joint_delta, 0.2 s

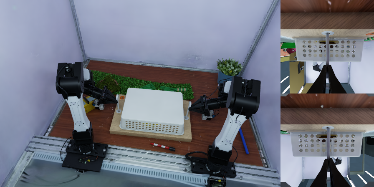R joints -9 102 58 -67 -63 67, 256 -194 113, -3 90 -43, -100 -3 1, 8. L joints 13 99 54 -68 62 -65, 244 211 114, 3 -90 -43, 100 3 -1, 7. Camera -440 -13 882, 70 9 -71, 15 -99 1

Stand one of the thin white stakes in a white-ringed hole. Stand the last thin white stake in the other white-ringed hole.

R500500500500500501492 L500500500501500498493
